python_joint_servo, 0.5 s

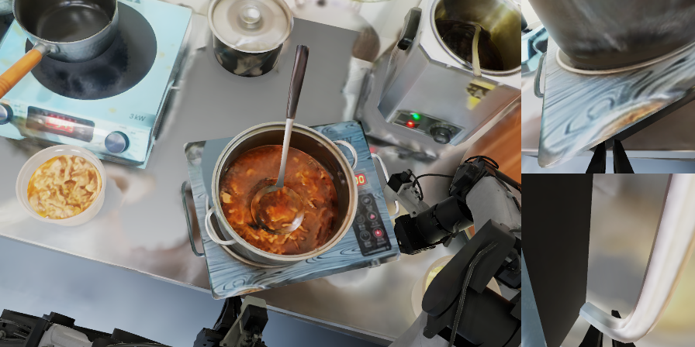R joints -21 119 82 -66 -10 -53, 314 -312 26, -15 25 -96, 49 -82 -30, 10. L joints -95 122 58 -56 -66 -107, 137 -31 36, 93 12 -34, 3 -96 -27, 8. Camera 11 6 872, 41 -4 -91, 21 -97 13
right.servo_j([-0.364, 2.072, 1.426, -1.149, -0.174, -0.919])
right.gripper.move(0.010)
left.servo_j([-1.664, 2.136, 1.007, -0.971, -1.156, -1.860])
left.gripper.move(0.008)

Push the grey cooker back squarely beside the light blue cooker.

right.servo_j([-0.379, 2.080, 1.465, -1.145, -0.162, -0.925])
left.servo_j([-1.670, 2.144, 1.033, -0.931, -1.150, -1.861])
left.gripper.move(0.009)
